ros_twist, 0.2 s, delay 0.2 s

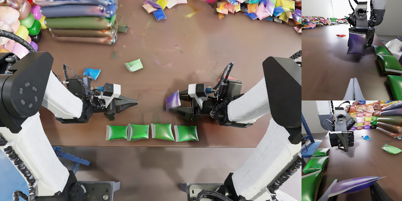R 290 -76 50, 16 98 -7, 99 -17 -2, 49. L 289 60 44, 11 -99 -7, -99 -11 3, 0. Camera 55 1 565, 42 0 -91, 2 -100 0

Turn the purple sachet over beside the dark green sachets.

right_twist: {linear: {x: 0.006, y: 0.000, z: -0.004}, angular: {x: 0.00, y: 0.00, z: -0.04}}
right_gripper: {position: 0.071}
left_twist: {linear: {x: 0.042, y: 0.055, z: 0.029}, angular: {x: 0.37, y: -0.05, z: 0.40}}
left_gripper: {position: 0.042}
